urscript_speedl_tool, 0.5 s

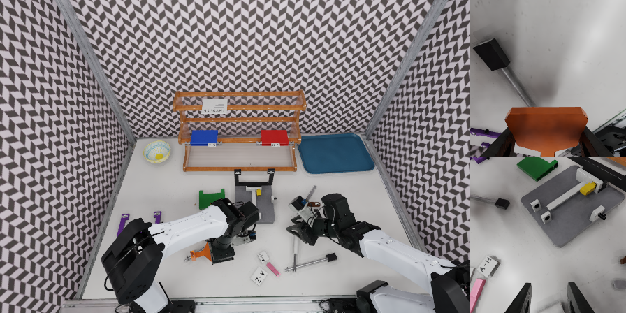R 179 799 349, -66 66 35, 58 15 80, 38. L -80 807 273, -24 97 3, 26 10 -96, 64. Camera 875, -2 77 64, 100 2 0

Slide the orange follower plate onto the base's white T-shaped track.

speedl(in_tool([0.000, 0.000, 0.000, 0.00, 0.00, 0.00]), a=5) # right
rq_move(151) # right
speedl(in_tool([0.064, -0.031, -0.051, 0.25, 0.51, -0.44]), a=5) # left
rq_move(193) # left
